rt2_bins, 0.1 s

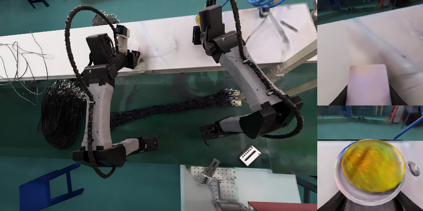R 434 -213 449, 79 -22 -57, -24 -97 3, 66. L 399 119 473, 68 -40 -61, -50 -87 1, 51. Camera 4 12 942, 27 8 -96, -19 -97 -14

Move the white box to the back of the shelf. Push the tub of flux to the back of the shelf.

0 128 128 128 128 128 127 77 129 128 130 128 128 128 155
